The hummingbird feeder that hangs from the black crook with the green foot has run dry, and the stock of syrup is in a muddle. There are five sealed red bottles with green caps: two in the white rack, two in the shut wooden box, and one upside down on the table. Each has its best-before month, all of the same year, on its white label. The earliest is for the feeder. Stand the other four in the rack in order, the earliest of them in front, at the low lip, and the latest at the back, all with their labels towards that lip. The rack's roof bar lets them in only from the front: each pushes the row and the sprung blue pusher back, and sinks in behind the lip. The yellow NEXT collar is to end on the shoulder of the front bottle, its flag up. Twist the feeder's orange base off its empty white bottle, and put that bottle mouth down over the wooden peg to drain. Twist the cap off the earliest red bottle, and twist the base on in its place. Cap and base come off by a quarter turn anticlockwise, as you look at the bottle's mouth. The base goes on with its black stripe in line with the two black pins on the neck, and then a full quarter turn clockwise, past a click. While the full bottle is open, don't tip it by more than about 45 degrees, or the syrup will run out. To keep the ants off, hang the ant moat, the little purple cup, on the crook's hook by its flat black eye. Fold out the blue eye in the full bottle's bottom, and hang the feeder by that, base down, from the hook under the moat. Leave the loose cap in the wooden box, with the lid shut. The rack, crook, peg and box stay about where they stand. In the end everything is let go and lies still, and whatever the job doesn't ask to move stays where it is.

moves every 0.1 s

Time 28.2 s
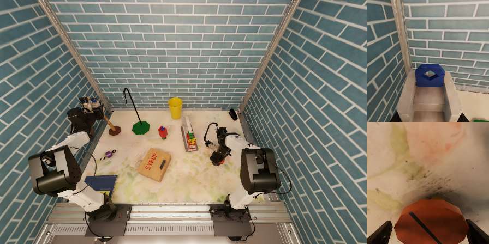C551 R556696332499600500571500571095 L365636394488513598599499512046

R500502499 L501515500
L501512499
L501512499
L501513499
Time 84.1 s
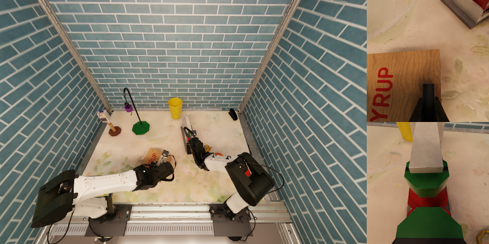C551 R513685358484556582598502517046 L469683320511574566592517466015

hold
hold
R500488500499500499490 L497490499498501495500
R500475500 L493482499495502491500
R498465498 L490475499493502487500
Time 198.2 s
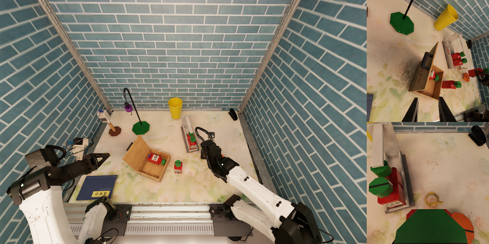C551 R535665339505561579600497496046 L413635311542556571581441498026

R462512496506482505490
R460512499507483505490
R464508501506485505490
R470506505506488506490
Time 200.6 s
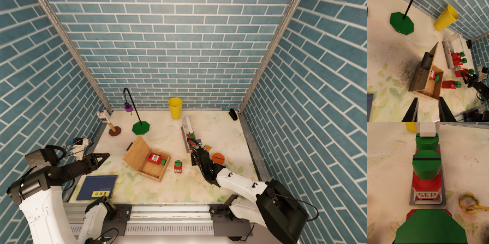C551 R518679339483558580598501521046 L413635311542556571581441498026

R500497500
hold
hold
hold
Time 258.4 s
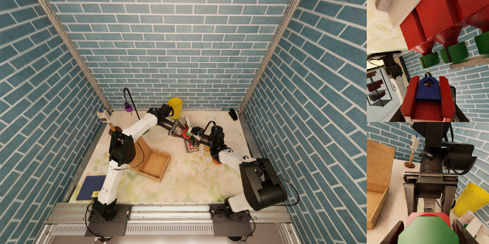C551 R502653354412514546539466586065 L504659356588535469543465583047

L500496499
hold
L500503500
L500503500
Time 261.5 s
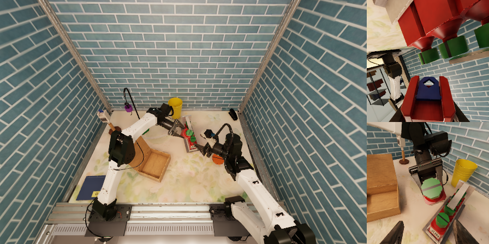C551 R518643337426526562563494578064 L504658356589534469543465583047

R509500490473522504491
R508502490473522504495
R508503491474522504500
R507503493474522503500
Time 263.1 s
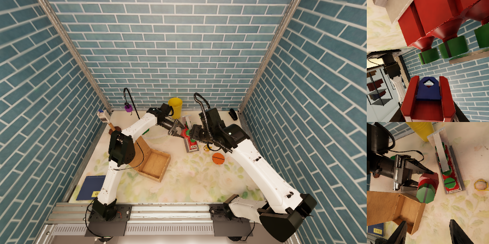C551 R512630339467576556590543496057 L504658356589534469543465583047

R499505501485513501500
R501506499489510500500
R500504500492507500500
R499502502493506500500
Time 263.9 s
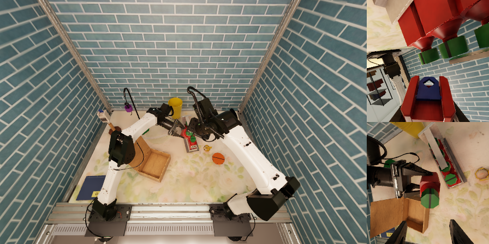C551 R510629343472583549588543478057 L504658356589534469543465583047

R502505498497502499500
R501504498
R500503499
R501503499
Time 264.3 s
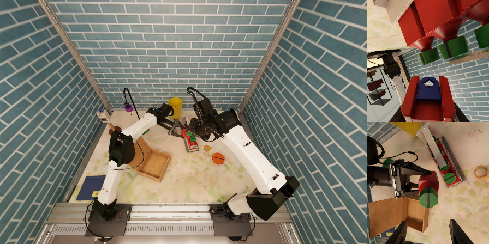C551 R511630342472583548587543477057 L504658356589534469543465583047

R501503500
R501502500
hold
hold
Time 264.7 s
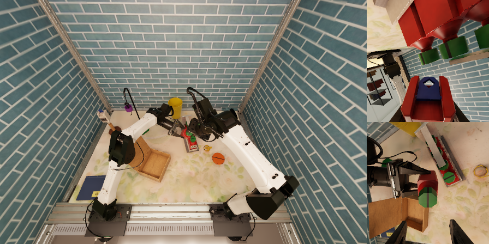C551 R511630342473584547587542476057 L504658356589534469543465583047

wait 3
R496509504
R491518508501499500500
R491518508
R489521510
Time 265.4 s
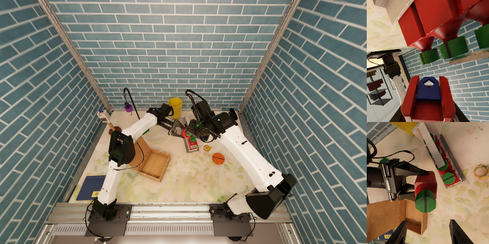C551 R510634344474584547588541475057 L504658356589534469543465583047

R489518512
R489518512
R491514509
R492512508
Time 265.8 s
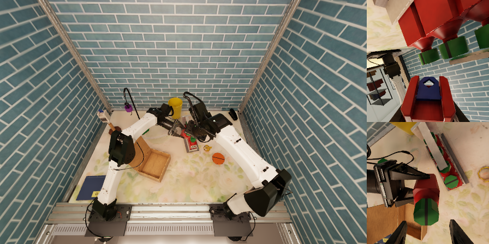C551 R508638346474584547588541475057 L504658356589534469543465583047

R492510507
R493512506
R493513506
R493513505
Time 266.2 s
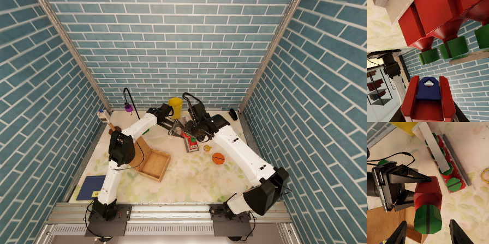C551 R507641348473584547588542476057 L504658356589534469543465583047

R493513505
R493512504501499499500
R494509503
R495507502
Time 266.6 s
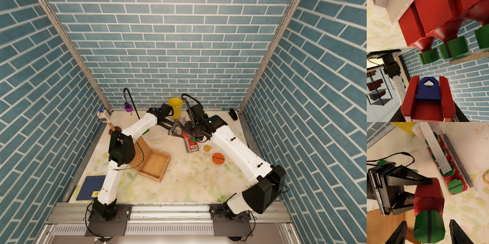C551 R506642349474584548588541476057 L504659356589534469543465583047

R497506501
R497505501
R497506500
R497506500
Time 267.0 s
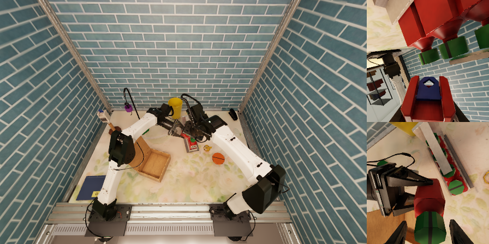C551 R506643349474584548588541476057 L504659356589534469543465583047

R498505500
R498502500
R499501501500500500467
R499501500500500500467
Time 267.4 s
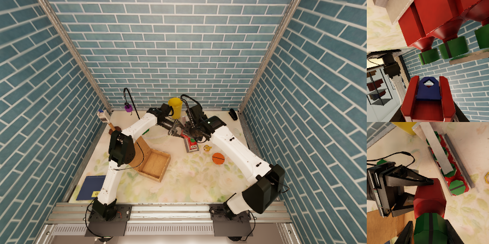C551 R505644349474584548588541477038 L504659356589534469543465583047

R500501500499500500483
R499500500499500501492
R499500500499500501492
R499500500500500501492
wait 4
R500500500504487493490
R500500500508474486490
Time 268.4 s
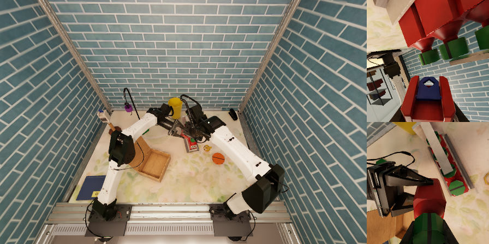C551 R505644349474584548590539481033 L504659356589534469543465583046

R500500500512464479490
R500500499514458476490
R500500499515455474490
R500500499515453473490
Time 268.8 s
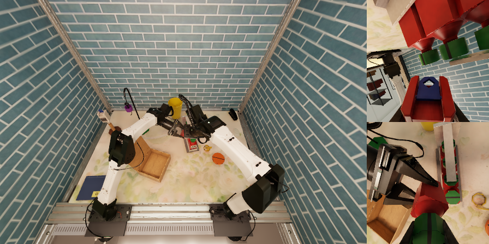C551 R505644349473584548596523514033 L504659356589534469543465583046

R500500499515453473490
R500500499516452473490
R500499499516452473490
R500499500516452473490
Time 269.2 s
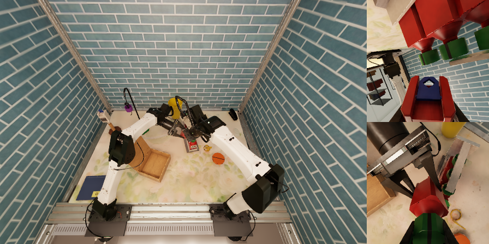C551 R506645348473584547583495556033 L504659356589534469543465583046

R500499500516453473490
R500499499516453473490
R500499499511465480490
R500499499507478487490
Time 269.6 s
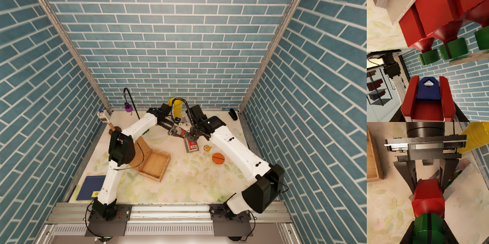C551 R507645348473584547546469583033 L504659356589534469543465583046

R501495497504488493490
R502491495502493496490
R504486492501496498490
R506481489501497499490
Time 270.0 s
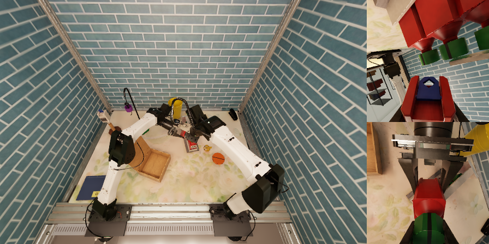C551 R507645348473584547539465585033 L504659356589534469543465583046

R509472484
R511464479
R510467481
R508474484
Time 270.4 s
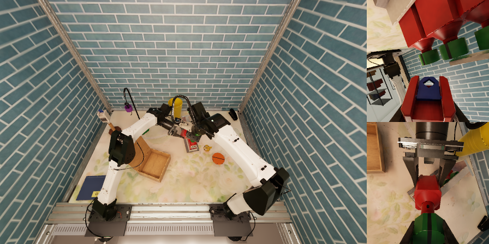C551 R509639346473584547539465585033 L504659356589534469543465583046

R506484488
R504489490
R503489492
R502488493
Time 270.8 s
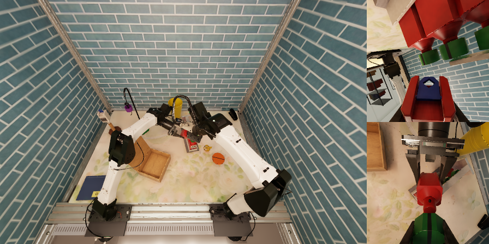C551 R509639344473585546539466586033 L504659356589534469543465583046

R502488494
R502490496
R501494498
hold
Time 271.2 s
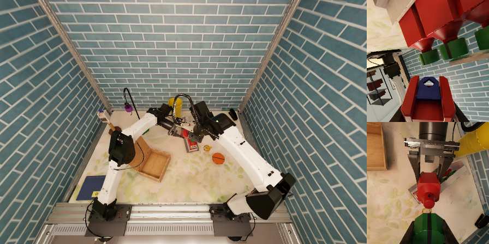C551 R510635343472584547538464585033 L504659356589534469543465583046

hold
R499502501
R499502501
R499502501
R499502501
R499502501
R499502501
R499502501
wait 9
R496501486497499502490
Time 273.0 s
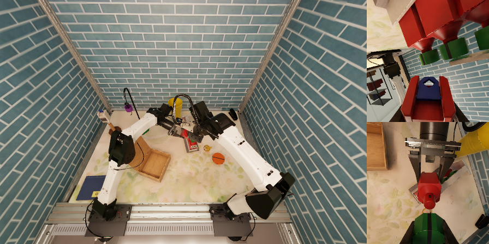C551 R510636343472584547537465586033 L504659356589534469543465583046

R491501471495499504490
R488502458492498506490
R494502462493500505490
R492506466493501506490
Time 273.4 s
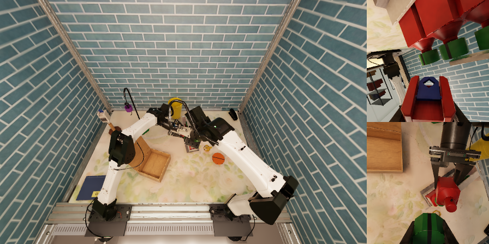C551 R505636334467585542535470589033 L504659356589534469543465583046

R485513469492502507490
R477520468491502508490
R480514477493502508490
R479514483495503508490
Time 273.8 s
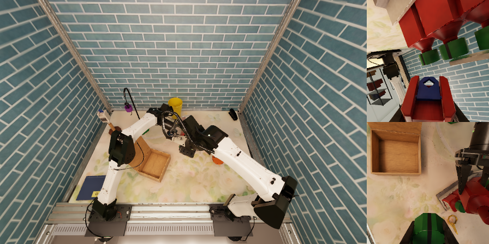C551 R498643325462586533534480592033 L504659356589534469543465583046

R477516487495503507490
R472523485494502507490
R478519489495502506490
R476524494495502505490
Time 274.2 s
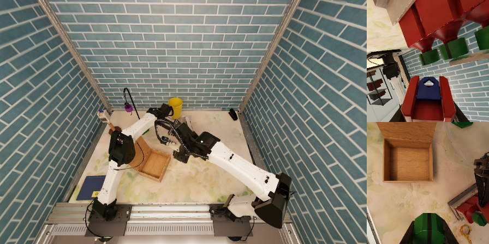C551 R491648320458586529534485593033 L504659356589534469543465583046

R474528496494502504490
R469533494494501503490
R476527495495501503490
R476526497495502503490
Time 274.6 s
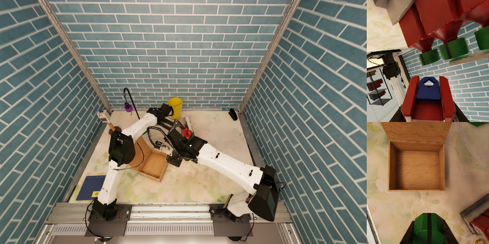C551 R482658318456587524534491594033 L504659356589534469543465583046

R474526498495502504490
R470532498495501504490
R478528497495501502490
R476525501496501503490
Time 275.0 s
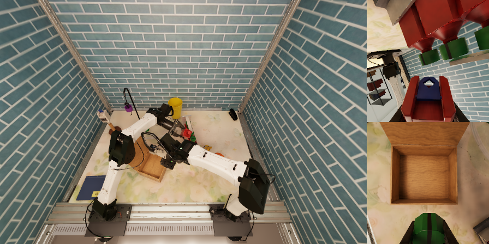C551 R473666317455587520533496594033 L504659356589534469543465583046

R471521504497502505490
R465523506497501505490
R465527506497501504490
R465526508498501505490
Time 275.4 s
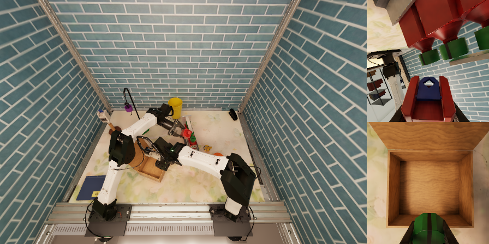C551 R465677318454587516533500595033 L504659356589534469543465583046

R473516507499501505490
R480518507500502504490
R485523507501502502490
R484527508
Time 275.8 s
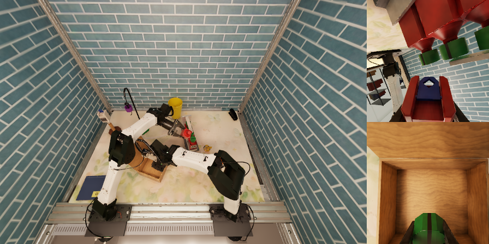C551 R459684319452587515533501595033 L504659356589534469543465583046

R485530508
R490522508
R490515509502503501490
R490509509503503502490
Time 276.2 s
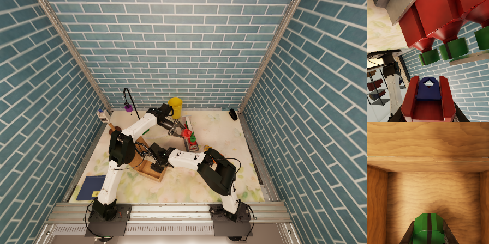C551 R456693320453587515532501595033 L504659356589534469543465583046

R489509509503503502490
R490509508502502502490
R492507508502502501490
R495504507
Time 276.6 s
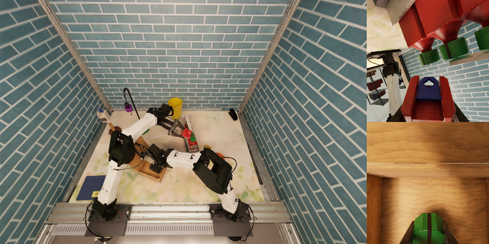C551 R453696321452587515532501595033 L504659356589534469543465583046

R498502505501502500490
R502501504
R506502504500502498490
R508503505499502498490
R508503505499502498490
R508503504500502498490
R507503502
R507503503
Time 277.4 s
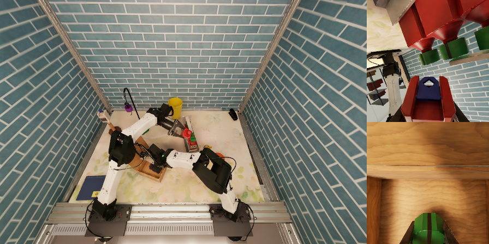C551 R453696321452586516533501595033 L504659356589534469543465583046

R507503503500502498518
R507503503500502498518
R507503502500502498513
R506503502
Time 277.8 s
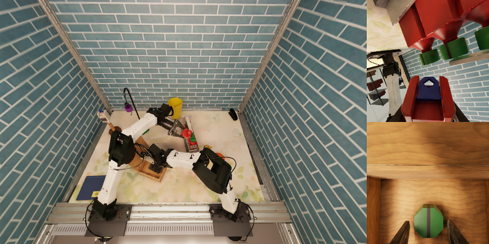C551 R453696321452586516533501595050 L504659356589534469543465583046

R505502501
R504501500
R503501499
hold
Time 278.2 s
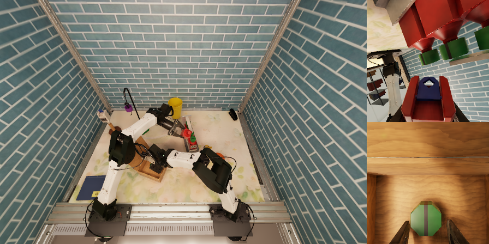C551 R455697322454587516534501594050 L504659356589534469543465583046

hold
R499498500
R499498500
R499498500
R499497500
R499498501
R499498500
R499498500
R499498500
R499498501
R499498501
R499498501
R499498500
R499498501
R499498501
R499498501
R499498501
R499498501
R499498501
R499498501
R499498500
R499498500
R499498500
R509487496499500499500
R519475493498499498500
